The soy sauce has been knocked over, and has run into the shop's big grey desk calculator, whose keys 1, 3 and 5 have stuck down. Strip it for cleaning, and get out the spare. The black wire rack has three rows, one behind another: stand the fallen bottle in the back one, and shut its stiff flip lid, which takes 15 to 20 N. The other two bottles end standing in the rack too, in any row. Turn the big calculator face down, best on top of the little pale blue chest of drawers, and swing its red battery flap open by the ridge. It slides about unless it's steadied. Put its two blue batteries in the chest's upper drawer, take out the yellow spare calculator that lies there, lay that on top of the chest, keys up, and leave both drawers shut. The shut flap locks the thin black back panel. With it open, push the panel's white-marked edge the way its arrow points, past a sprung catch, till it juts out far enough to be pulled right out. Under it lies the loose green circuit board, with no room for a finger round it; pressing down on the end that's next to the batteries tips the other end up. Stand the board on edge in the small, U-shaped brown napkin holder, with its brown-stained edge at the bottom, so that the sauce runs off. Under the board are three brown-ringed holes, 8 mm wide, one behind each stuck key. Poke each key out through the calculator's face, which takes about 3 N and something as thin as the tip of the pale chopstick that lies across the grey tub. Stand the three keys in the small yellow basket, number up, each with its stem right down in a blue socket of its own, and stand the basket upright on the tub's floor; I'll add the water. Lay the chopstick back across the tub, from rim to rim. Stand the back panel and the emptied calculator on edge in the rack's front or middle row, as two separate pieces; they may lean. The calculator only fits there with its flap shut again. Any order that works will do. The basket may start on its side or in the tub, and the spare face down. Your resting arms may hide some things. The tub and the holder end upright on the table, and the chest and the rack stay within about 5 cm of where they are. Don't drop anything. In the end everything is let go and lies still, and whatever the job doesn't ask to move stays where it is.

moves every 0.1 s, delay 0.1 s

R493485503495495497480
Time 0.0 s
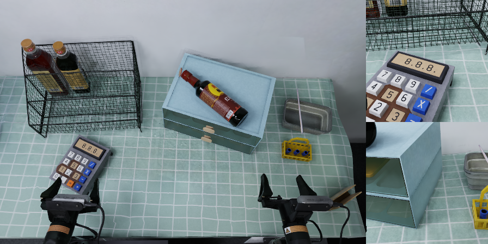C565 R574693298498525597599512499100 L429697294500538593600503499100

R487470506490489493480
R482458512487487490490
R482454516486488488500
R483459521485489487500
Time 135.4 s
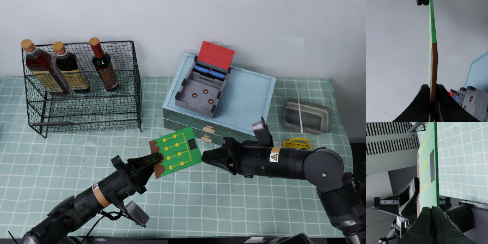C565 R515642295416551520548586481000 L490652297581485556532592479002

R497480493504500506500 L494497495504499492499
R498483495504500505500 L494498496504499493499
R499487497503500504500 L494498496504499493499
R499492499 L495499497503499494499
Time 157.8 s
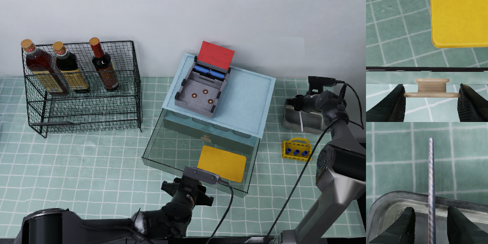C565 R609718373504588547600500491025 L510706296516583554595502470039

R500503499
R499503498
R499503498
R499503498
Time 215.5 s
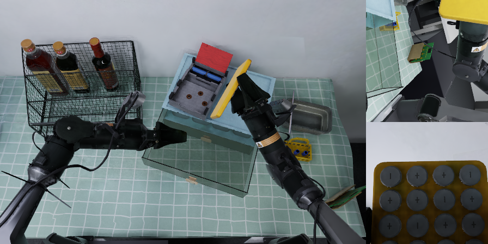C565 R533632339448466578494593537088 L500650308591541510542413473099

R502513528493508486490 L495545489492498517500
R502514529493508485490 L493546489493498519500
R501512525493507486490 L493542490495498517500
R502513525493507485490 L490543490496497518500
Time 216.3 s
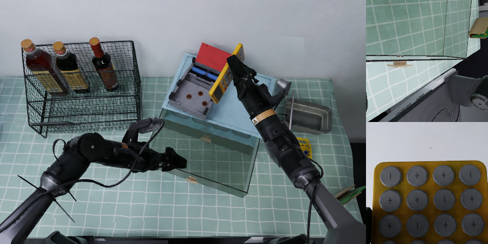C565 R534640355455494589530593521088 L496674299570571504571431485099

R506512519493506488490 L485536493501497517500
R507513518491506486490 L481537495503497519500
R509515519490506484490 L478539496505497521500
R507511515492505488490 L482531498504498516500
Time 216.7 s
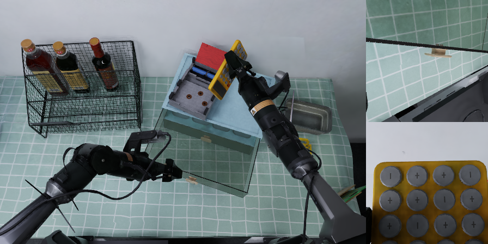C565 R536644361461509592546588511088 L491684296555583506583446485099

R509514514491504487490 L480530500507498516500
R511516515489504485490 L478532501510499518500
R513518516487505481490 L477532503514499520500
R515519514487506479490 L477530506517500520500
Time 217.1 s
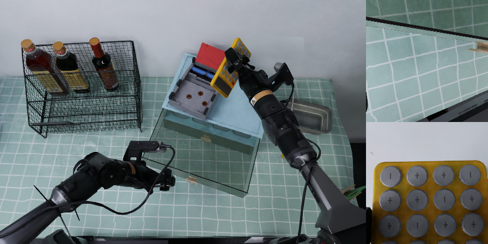C565 R539649366468525591559581499088 L485694294538592512592464483099

R516520511486505479490 L482523508520502516500
R517519509485505480490 L487517510522505513500
R515519505484503480490 L495511509523508509500
R515519502483502481490 L501507508523510506500
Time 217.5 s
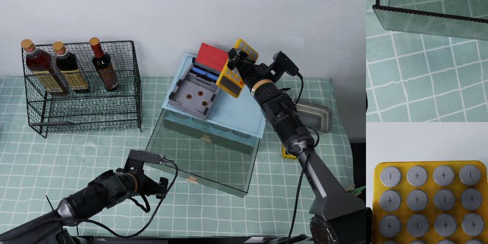C565 R544655371482544588576563484088 L479701295521593530596486475099

R515519498483502481490 L509504504522513503500
R515518495482501482490 L514502501521515500500
R515517492481500483490 L520501495519518498500
R515516489480499483490 L523500490517520497500
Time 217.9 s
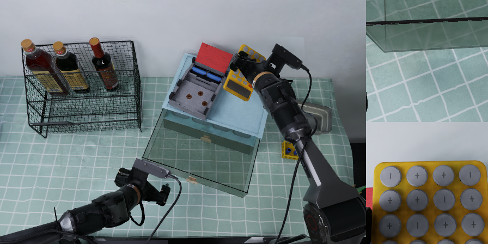C565 R550660371495562578587542472088 L481702296522585548592498461099

R514516485479499484490 L517500491511515497500
R514516481478498485490 L510501495506509498500
R514522479478498486490 L504502497502504499500
R513527478478497486490 L502504497
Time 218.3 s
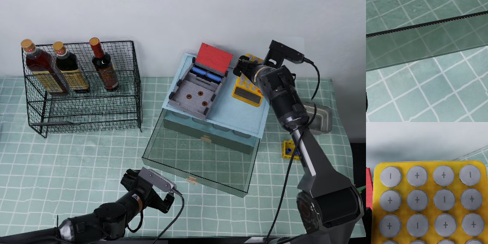C565 R555665367507577563593518467088 L485701295531578555586501449099

R509536483483498490490 L501504497
R505541489488499493490 L501504497
R503541493493499496490 L501503498
R501537497496499497490 L501502499
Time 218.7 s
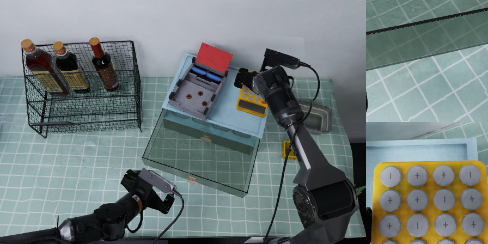C565 R558675363515586549594503467088 L486701294532578554585501448099

R500530499
R499524500
R499519500
R499515499
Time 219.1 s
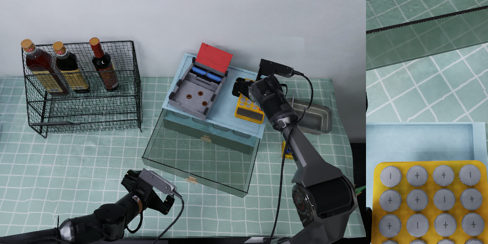C565 R559685362516587548595501468088 L486701294533577554585501447099

R499513499
R499512499
R499512499
R499512498
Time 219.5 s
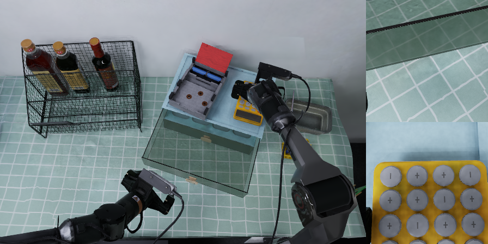C565 R559688363516586548595501467088 L486701294533577554585501447099

R499512498
R499510498
R499507498
R499505498
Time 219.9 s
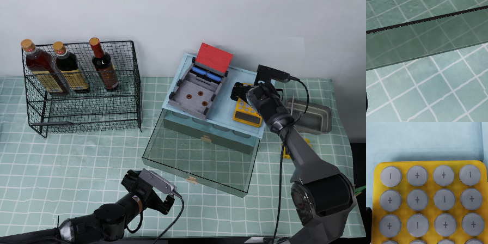C565 R559691363516586548595501467088 L486701294533577554585501447099

R499504498
R499503498
R499503498
R500502498
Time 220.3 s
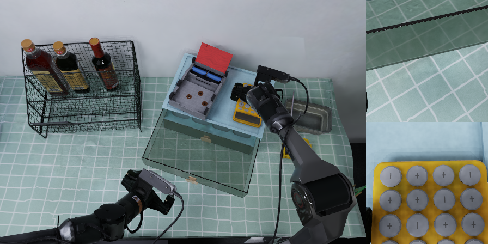C565 R559691363516586548594501467088 L486701294533577554585501447099

R500501499
hold
hold
hold
R500500499500500500514
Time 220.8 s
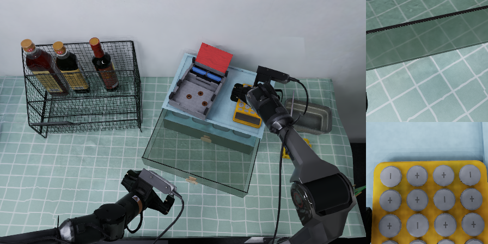C565 R559692362516587547594500467088 L486701294533577554585501447099

R500499499501500500513
R500499500501500500508
hold
R497477494500499500500
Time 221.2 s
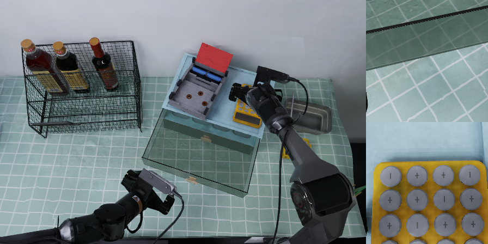C565 R559692362517586548594500467098 L486701294533577554585501447099

R495455488500497500500
R489451488498490500500
R484459491497483500500
R481476496495477499500
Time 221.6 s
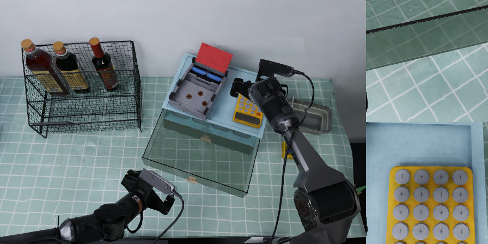C565 R557680360515586549596499473098 L486701294533577554585501447099

R480486499495475499500
R480490500496475499500
R482492502497476499500
R483493503498476499500
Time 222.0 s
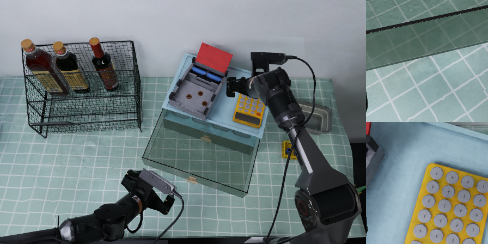C565 R550673360502588548600497500098 L486701294533577554585501447099

R483492503499475499500
R483490503501475499500
R483489503502475499500
R483488504503476499500
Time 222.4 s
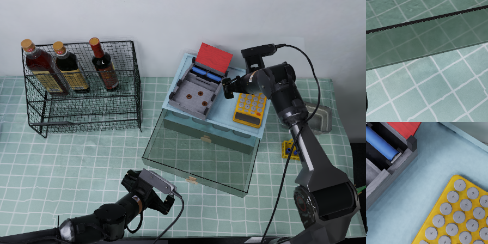C565 R545670361491587548596495527098 L486701294533577554585501447099

R483488504504476499500
R482489506504476499500
R481491507505476499500
R480495511505476499500
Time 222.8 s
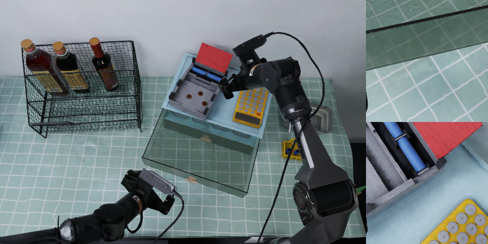C565 R539666362480585548585491552098 L486701294533577554585501447099

R480498513505476499500
R478505520504476499500
R479510523502478499500
R483511519501483500500
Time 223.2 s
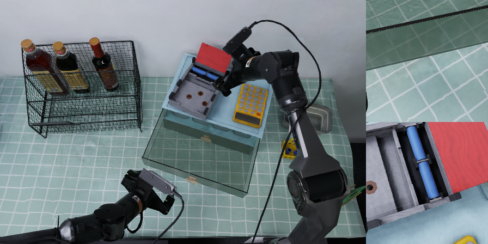C565 R533665367469583546568486571098 L486701294533577554585501447099

R487513515501487500500
R490512513501490501500
R491510512501492501500
R493508511501493501500
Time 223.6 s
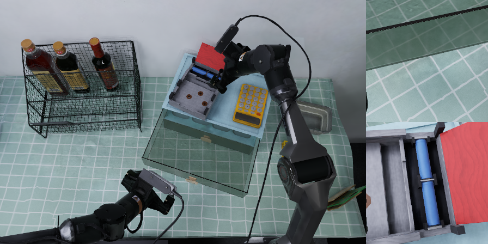C565 R528670372464583542557484581098 L486701294533577554585501447099

R494507508501494501500
R495505507500495501500
R495505506500496502500
R495505506500496502500
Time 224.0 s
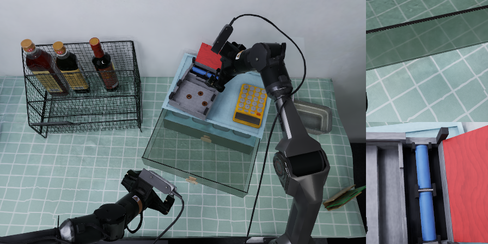C565 R527673375462583541552483584098 L486701294533577554585501447099

R496505506500496502500
R497503505500496502500
R498501503
hold
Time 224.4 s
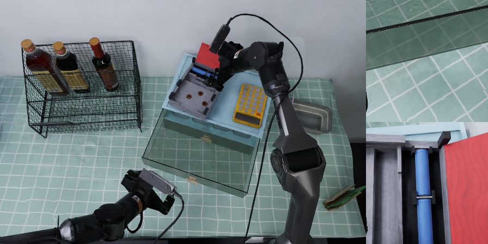C565 R525675377460583540549482585098 L486701294533577554585501447099

hold
hold
hold
hold
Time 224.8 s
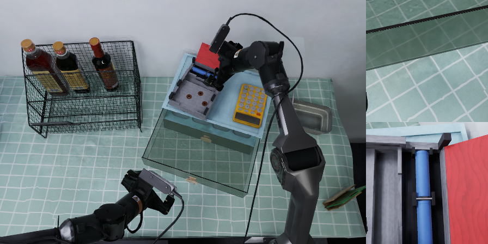C565 R525675377459582539548483586098 L486701294533577554585501447099

hold
hold
hold
hold
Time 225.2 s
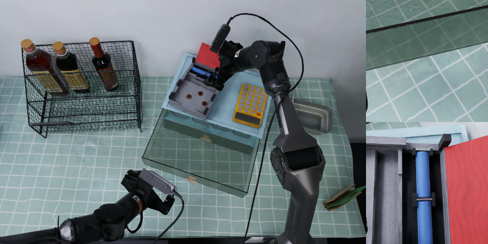C565 R525675377458582539548484586098 L486701294533577554585501447099

R500508501500500499460
R500515502500500499460
R500517502500500500460
R500511502501500500460
